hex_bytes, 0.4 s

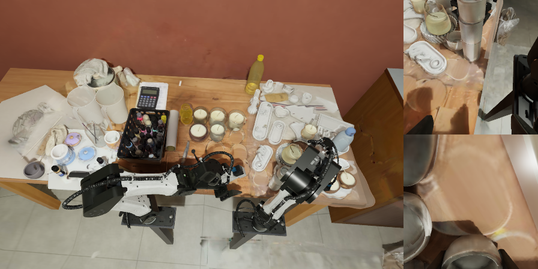R 421 951 356, -1 100 -3, -57 -3 -82, 51. L 139 837 302, 83 53 16, 19 0 -98, 77. Camera 968, 1 85 52, 100 -1 0

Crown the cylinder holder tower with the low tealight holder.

84F7E35BB8018007FF8198008008008008008002CA
